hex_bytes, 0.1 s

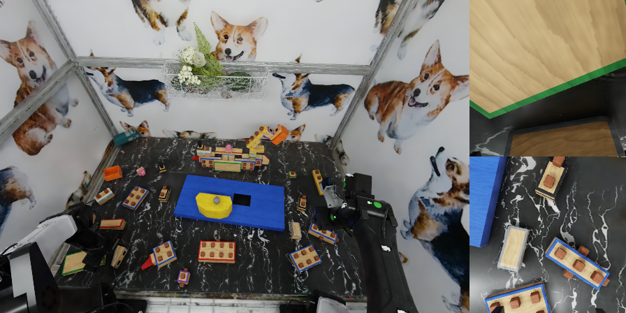R 303 636 291, -3 93 37, 99 -1 10, 56. L -387 777 208, 26 96 -6, 23 0 97, 85. Camera 803, 2 76 65, 100 -2 0

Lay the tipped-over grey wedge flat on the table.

8008008008008008006337FC7FF8018028027F6146
